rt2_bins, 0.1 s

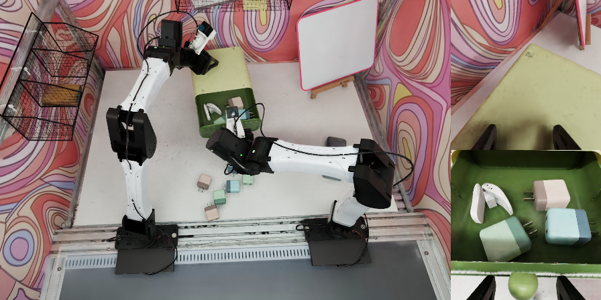R 272 15 186, 82 10 -56, 13 -99 1, 54. L 540 75 245, 50 -66 -56, -80 -61 1, 51. Camera -188 39 933, 47 0 -88, -4 -100 -2

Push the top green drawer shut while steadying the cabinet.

0 138 129 128 128 128 127 112 128 128 128 129 129 128 119
